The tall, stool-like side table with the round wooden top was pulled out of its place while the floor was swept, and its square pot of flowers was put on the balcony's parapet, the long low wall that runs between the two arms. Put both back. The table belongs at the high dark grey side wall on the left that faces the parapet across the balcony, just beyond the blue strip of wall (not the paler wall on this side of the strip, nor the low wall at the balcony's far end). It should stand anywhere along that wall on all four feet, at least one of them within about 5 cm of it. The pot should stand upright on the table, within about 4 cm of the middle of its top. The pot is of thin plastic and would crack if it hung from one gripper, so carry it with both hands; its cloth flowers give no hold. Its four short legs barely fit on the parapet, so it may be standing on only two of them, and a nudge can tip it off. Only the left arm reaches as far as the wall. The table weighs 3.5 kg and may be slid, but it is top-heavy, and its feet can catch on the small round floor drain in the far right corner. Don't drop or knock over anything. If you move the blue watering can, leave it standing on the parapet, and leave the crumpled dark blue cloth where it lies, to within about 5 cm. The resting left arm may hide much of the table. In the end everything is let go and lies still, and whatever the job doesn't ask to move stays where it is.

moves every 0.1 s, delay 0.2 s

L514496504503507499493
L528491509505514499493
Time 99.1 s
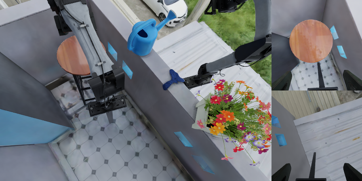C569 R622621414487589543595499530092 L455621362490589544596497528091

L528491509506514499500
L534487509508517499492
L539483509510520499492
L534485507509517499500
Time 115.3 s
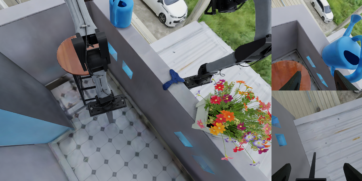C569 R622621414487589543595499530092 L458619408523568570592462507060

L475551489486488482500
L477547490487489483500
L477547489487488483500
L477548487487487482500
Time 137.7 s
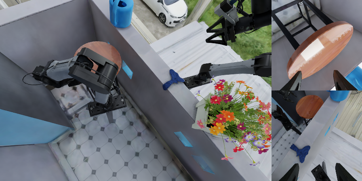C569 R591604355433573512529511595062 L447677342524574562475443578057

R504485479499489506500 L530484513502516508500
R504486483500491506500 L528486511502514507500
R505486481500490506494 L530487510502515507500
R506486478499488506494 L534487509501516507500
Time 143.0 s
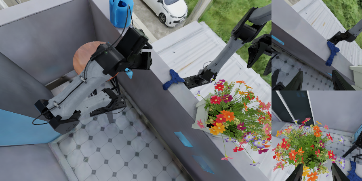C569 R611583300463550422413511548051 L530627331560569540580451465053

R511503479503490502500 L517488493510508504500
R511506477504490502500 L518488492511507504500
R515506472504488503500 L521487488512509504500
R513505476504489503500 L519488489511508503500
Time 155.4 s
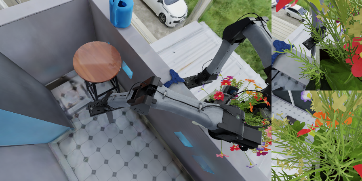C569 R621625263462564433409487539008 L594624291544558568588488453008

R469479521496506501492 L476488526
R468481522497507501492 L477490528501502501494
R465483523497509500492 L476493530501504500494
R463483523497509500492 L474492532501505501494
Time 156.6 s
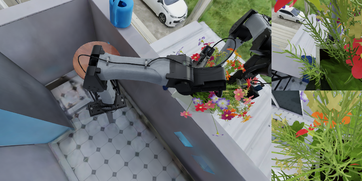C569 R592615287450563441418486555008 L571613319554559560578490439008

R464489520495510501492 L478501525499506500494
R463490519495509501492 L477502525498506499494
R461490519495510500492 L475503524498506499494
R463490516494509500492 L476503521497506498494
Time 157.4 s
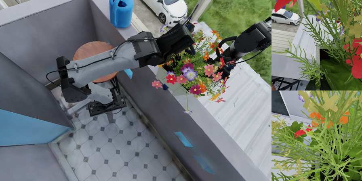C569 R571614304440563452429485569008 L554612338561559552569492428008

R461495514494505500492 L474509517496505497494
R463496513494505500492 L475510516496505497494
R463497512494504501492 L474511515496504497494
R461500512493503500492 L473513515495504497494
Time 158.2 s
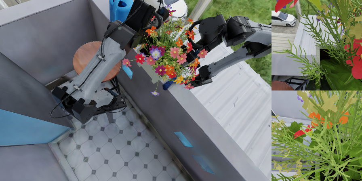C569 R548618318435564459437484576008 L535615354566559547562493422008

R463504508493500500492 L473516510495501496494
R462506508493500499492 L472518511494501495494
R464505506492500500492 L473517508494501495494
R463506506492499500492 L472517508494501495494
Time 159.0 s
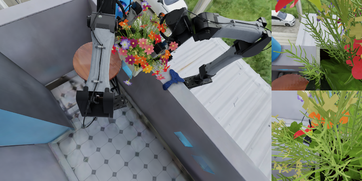C569 R524626329434564460438484577008 L511624366566560545561492421008

R465506504493498500493 L472515507497499495494
R465507505493498500493 L472514507498499495494
R464507504493499501493 L472514507498500495494
R466506504493499501493 L474512506499500495494
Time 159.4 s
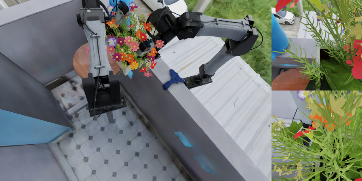C569 R512632334435565459437485577008 L500631370566560544562489422008

R465506505494499502493 L473510508500500495494
R464505506494499502493 L472507509502500496494
R466505506494499502493 L474506509502500496494
R466506506494500502493 L474507509502500495494
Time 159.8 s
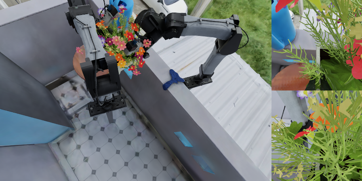C569 R501638338436565459437486576008 L488638374566561543562487423008

R464507506494500502493 L474508509502501496494
R466506506494500502493 L476507509502501496494
R466508507494501502493 L476508510502501495494
R465508507494501502493 L475508510502501495494
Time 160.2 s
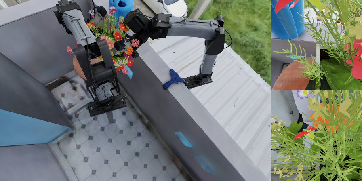C569 R492644341436565459437487577008 L479643377567561542561487422008

R467508506494501502493 L477507510503501495494
R468508506494502502493 L479507511503502495494
R471505505494502502493 L482505510503502495494
R474504504494502502493 L485503510503501495494
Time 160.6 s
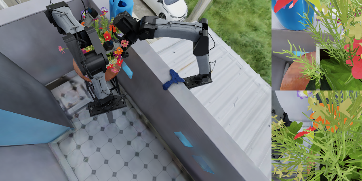C569 R481650345435564460438486578008 L469650381567562541560487421008

R482499501494501502493 L492498506503501495494
R485497501494501501493 L496496505503501495494
R487496500494501501493 L497494505503500494494
R486497501495501502493 L496496506503500495494
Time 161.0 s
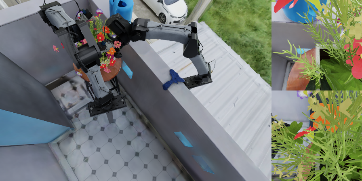C569 R474654347434564461440486579008 L463654384568562539558487419008

R488497501494502502493 L498496505503500495494
R490496500494501501493 L500495504502500494494
R492493498494501501493 L501492503502500494494
R491494499494501502493 L501493503503500495494
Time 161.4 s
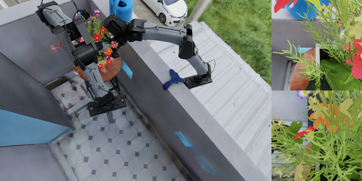C569 R471656348433564462441486580008 L460656385569562538556487418008

R492495499494501502493 L501493503503500495494
R491495499494501502493 L500494503502500495494
R492494498494501502493 L501493503502499494494
R495493498494500501493 L503492502503499494494
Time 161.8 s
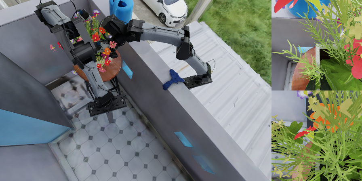C569 R469657349433564463442486580008 L459657386569562537555487418008

R497492497494500501493 L505490501502498494494
R497491497494500502493 L505489501502498494494
R498491497494500502493 L506489501502499495494
R498491497494500502493 L506489501502499495494
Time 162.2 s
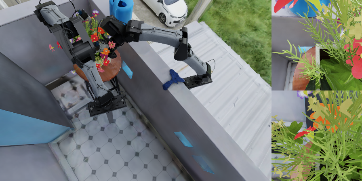C569 R468658349433565463442486581008 L458657386569562537555487418008

R498492497494500501493 L505490501502498495494
R499493497495500501493 L506490502503498494494
R499493498495500501493 L506490502503499494494
R499494499496500501493 L506490503504499495494
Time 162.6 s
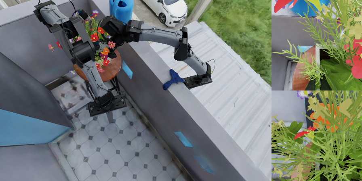C569 R468657348433564462442487581008 L458657386569562536555486418008

R499495500497500501493 L505491504504499495494
R499496501 L505491505504498496494
R499497501 L504492504503498496494
R499497500 L504493503502499497494
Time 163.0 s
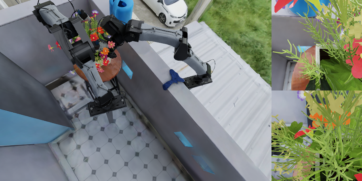C569 R468657348433562460442489581008 L458657385570561537556486418008

L504494502502499497494
L504495502
L503496501
L503497501
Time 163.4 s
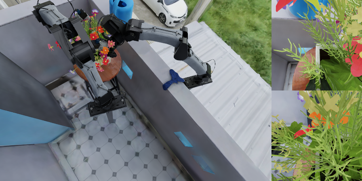C569 R468656349432562460443490581008 L458656386571559539556487418008

L503497501
R500501498 L503497500
R500501498 L503497500
R500501498 L503498500
R500501498 L503498500
R500501498 L503498500
R500501498 L503498500
R500501498 L503498500
R500501498 L503498500
R500501498 L503498500
R500509498 L503504500
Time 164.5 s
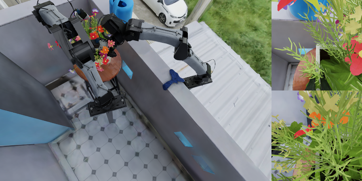C569 R468656349432561460443490581008 L458656386571559539556487418008

R500516498 L503509500
R501521497 L503512499
R505521496 L506511497497500498493
R507518496501499497493 L508509497496500497493
R507517496501499496493 L508508497496500497493
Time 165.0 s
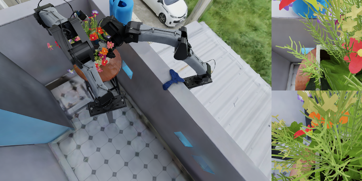C569 R466659349430559460444488582008 L456659387569559542557491418008

R507515496501499496493 L508507497496500497493
R507515496501499497492 L508506497496501497493
R507514496501499497493 L508505498496501497493
R507513496501499497492 L507505498496501497493
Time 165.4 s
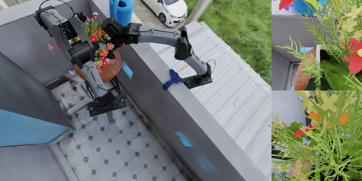C569 R466661349430559460444489582008 L457660387569559542557491418008

R507513497502499496540 L507504498496500497540
R507513497502499496540 L507504498497500497540
R508515498503499495532 L503510495495501501532
R508516499504499495507 L496520490490501506508
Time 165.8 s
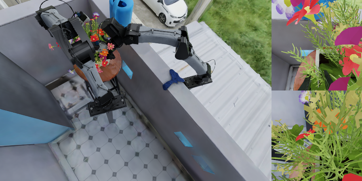C569 R466660348429557459444490582046 L460656389574550545557491418046

R508516500505499496500 L493523489489502508500
R507513500505499497500 L493523489489502509500
R505509501504499498500 L492522489489502509500
R502508502503500498500 L493521490490502508500
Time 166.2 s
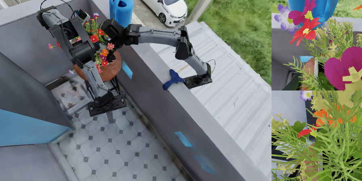C569 R467662348431559458443491582052 L460656389575548546557490418053

R503501504502501498500 L492511491491501507500
R504493505 L491502491493499506500
R508478508 L488487492495494505500
R510463510 L484473493497490505500
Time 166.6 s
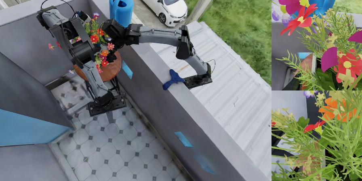C569 R469662348433561459442490581052 L460658386574553542556486419053

R504461510501501504500 L486473494499491506500
R497461509501501508500 L487480496500494506500
R494464506501500509500 L490490499500497506500
R495469503501500508500 L490495500500498505500
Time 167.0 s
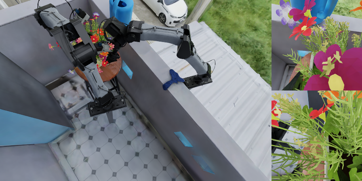C569 R473661350436566460442494581052 L459652385571554545562484423053

R495472503500500507500 L490495499500498506500
R495473503500500507500 L490495499501499506500
R496475502500500506500 L491495499501499506500
R498482501500500504500 L494495500501500505500
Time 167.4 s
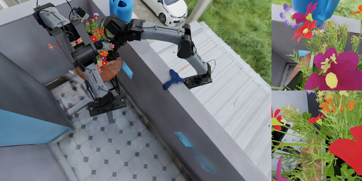C569 R472658350434564460442492581052 L458652385570555545563483424053

R499491500 L497497500
hold
R500502499
R500503499
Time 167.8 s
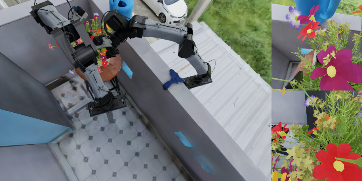C569 R471653351432562461443489581052 L457651385567558546564486424053

R500503499
R500503499
R500503499
R500503499
R500503500
R500504500
R500504500
R500504500
R500504500
R510496508499506496506 L492494500499493496500
R520489516498511493506 L485488499498485492500
R519488516498511493500 L486488499498486492500
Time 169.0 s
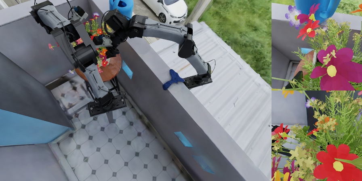C569 R471652351432561460443489581055 L456651385567558546564486425053

R523480520499514494506 L488488498497485489500
R528479522499517492506 L487490498496484487500
R524487517499514492500 L490494498496486489500
R525486520500516493506 L489495496495485487500
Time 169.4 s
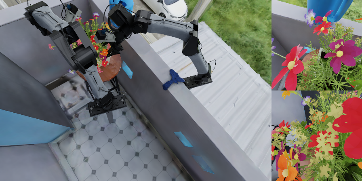C569 R479647356433565465451496587063 L450648384562555555574480436053

R530490521499518491506 L489497495494484485500
R526495518499516491500 L491500495495486486500
R528490520500517492505 L491503494494485485500
R532490521500518492505 L490504493494485483500
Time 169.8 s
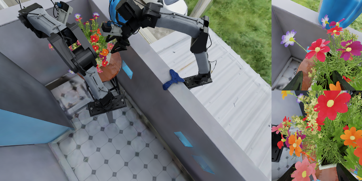C569 R487641361433570474465500594069 L444646384557552564582470452053

R529494518500516493500 L492504493494487485500
R530491520500517493506 L491506493494486484505
R535492521499518492506 L490508493494485483505
R530496518500516493500 L493507493494487484500
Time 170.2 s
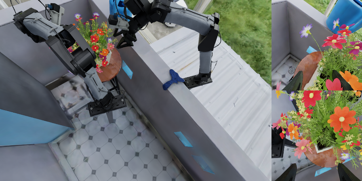C569 R495637365434573482476503597075 L439646382553549569584460464056

R532494520500517494506 L492507491494487483500
R537495519500518492506 L491508491494486483500
R533498517500516493500 L492508492495488485500
R533496519500518494506 L492510490494487484500
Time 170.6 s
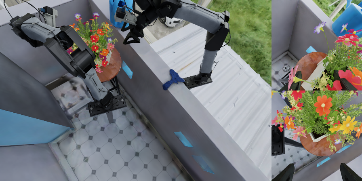C569 R505633370437577489490506599083 L434648380549547574583448478058

R538497519500519493506 L491511490494486483500
R534500516500517493500 L493511490494488484500
R535498518500518494500 L494512489493488483500
R539499518500519493500 L493514489494487482500
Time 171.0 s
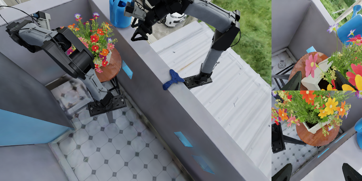C569 R515629374439579497505508600088 L429650378543546578578437493058

R535502516500517493500 L494515490495488484500
R536500517501518494500 L494516488494487482500
R540501517501519494500 L495518487493487481500
R536503516500517494500 L496516489494489483500
